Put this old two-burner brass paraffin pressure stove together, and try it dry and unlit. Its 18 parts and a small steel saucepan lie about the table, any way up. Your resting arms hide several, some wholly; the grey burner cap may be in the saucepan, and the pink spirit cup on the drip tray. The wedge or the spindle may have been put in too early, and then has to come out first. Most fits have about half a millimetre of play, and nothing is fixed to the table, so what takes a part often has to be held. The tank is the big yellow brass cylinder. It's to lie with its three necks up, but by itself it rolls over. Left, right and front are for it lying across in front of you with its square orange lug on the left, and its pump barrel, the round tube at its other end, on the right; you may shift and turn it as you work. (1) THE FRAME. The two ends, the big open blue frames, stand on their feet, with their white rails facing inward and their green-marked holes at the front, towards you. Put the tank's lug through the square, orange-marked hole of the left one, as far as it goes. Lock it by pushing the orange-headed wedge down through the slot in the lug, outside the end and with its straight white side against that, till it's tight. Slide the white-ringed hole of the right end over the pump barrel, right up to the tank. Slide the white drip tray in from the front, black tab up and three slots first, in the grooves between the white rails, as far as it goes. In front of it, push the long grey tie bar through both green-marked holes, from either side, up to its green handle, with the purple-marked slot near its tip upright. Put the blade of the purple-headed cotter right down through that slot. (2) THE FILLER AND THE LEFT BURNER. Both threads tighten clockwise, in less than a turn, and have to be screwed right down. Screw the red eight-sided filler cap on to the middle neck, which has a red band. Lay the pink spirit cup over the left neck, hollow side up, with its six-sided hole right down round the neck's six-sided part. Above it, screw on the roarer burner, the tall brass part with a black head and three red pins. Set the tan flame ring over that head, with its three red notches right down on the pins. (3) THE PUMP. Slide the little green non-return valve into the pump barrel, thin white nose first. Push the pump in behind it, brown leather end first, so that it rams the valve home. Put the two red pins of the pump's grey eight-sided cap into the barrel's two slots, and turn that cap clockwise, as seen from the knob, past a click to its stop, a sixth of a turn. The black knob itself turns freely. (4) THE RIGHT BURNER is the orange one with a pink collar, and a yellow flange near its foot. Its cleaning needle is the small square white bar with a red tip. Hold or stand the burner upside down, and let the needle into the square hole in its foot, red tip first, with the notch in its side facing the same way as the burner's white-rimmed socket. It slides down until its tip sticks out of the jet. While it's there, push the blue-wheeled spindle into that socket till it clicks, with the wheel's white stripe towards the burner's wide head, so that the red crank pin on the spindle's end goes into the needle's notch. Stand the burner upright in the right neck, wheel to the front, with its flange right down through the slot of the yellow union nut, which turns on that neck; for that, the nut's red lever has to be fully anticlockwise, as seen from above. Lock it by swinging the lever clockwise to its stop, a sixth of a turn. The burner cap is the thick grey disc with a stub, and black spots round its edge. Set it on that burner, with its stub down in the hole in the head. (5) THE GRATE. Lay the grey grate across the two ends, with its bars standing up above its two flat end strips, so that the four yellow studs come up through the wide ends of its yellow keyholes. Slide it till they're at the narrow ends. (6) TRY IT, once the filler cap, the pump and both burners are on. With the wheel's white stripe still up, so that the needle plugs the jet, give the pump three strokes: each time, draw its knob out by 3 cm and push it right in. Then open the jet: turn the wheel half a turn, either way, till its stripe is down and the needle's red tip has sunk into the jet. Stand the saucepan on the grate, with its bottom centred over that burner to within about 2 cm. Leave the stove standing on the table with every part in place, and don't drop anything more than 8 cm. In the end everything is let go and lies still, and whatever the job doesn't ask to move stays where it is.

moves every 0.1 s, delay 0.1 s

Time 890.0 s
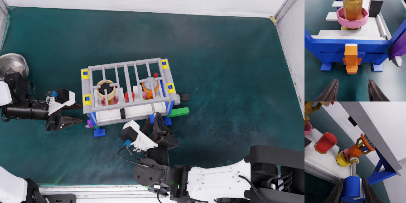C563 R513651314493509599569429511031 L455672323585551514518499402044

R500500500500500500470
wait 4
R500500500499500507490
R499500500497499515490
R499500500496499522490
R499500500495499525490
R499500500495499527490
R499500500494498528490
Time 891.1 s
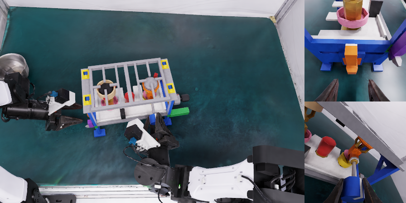C563 R513651314492510599581443512031 L455672323585551514518499402044

R499500500494498529490
R499500500494498528490
R499500500494498528490
R499500500494498528490
R499500500494498529490
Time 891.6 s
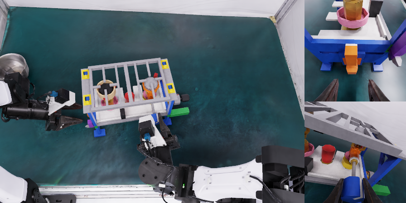C563 R513651314487512598595472516031 L455672323585551514518499402044

R498500500494498529490
R498500500494498529490
R498500500494498529490
R499500500494498529490
R499500500494498529490
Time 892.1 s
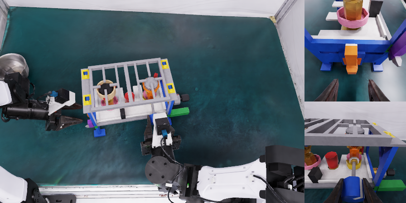C563 R513651314482513597598505518031 L455672323585551514518499402044

R499499500494498529490
R499499500494498528490
R499500500494498528490
R499500500494498528490
R498500500494498528490
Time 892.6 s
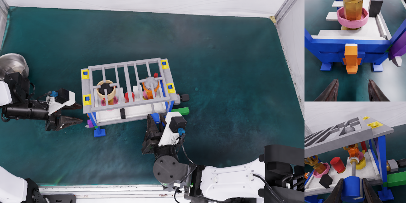C563 R513651314476512596590539518031 L455672323585551514518499402044

R498500500494498528490
R498500500494498528490
R498500499494498528490
R498500499496499520490
R498500499497499513490
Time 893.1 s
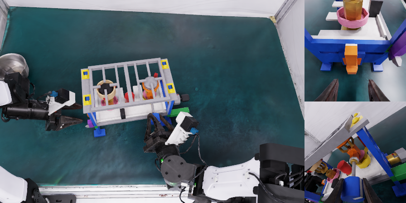C563 R512651315471509595573567516031 L455672323585551514518499402044

R498500499499499506490
R499500499499499503490
hold
hold
R499500500500500499490
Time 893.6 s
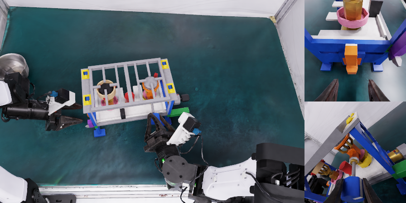C563 R512651315470509595568572515031 L455672323585551514518499402044

R500500500500500498525
R500500500500500498525
R500500500500500498522
hold
hold
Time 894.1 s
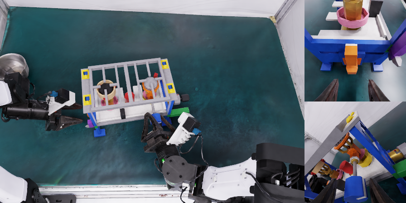C563 R512652314470509595568572515054 L455672323585551514518499402044

hold
R501498495
R503497490
R505497486
R507499484
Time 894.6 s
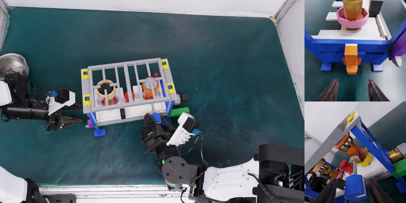C563 R512651313469509595568572515054 L455672323585551514518499402044

R508500487
R508501489
R508501491
R507501491
R507500491
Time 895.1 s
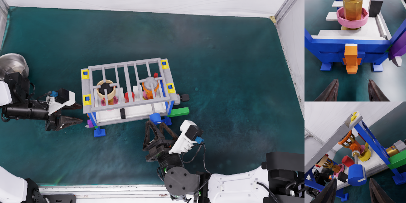C563 R513651308469509595569571516054 L455672323585551514518499402044

R507500492
R506501494
R506502497
R505502498
R504502499
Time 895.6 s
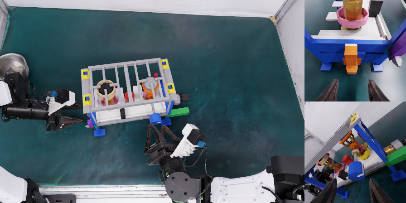C563 R514650306469509595569571516054 L455672323585551514518499402044

R503501499
R503501499
R502501499
R502501499
hold
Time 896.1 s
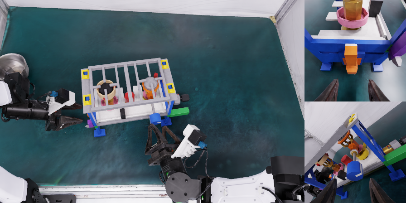C563 R515651306470509595569571515054 L455672323585551514518499402044

hold
hold
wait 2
R509496499502500493500
R519493499504501485500
R521488499505502478491
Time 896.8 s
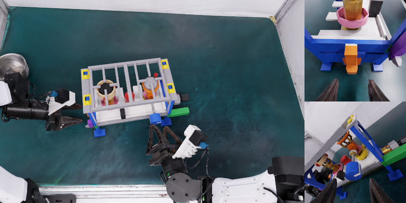C563 R517650306471509595570570515054 L455672323585551514518499402044

R518486499506502473491
R511486500506502469493
R507485501506502466500
R501479502506502466500
R498473502506502466500
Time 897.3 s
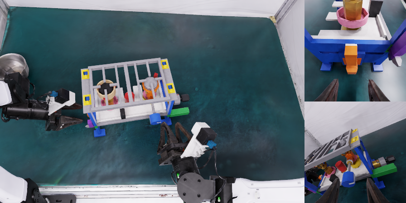C563 R523642306475509597586549517045 L455672323585551514518499402044

R497471501505502466500
R497471501505502466500
R497472501505502465500
R497473502505502465500
R495477502505502466500
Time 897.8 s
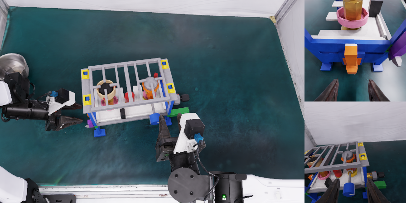C563 R521630306481510598597516518045 L455672323585551514518499402044

R494479502505502467500
R491489501505501467500
R487497502505501467500
R483512502505502467500
R481521502505502469500
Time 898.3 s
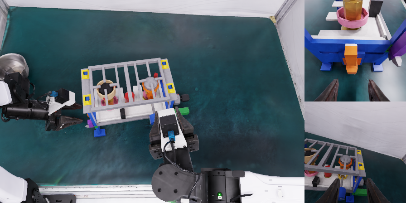C563 R518625306486511598596478516045 L455672323585551514518499402044

R483530502504502474500
R487532501504502480500
R490531501504502485500
R494522501503501491500
R498519501503501494500
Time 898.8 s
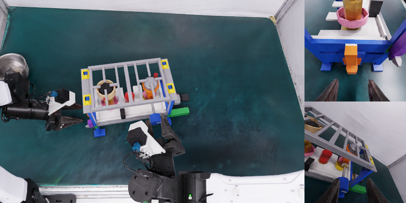C563 R513638307490511599583446514045 L455672323585551514518499402044

R500515501502501497500
R501517501502502497500
R500517501502501496500
R500514501502501497500
R501511501
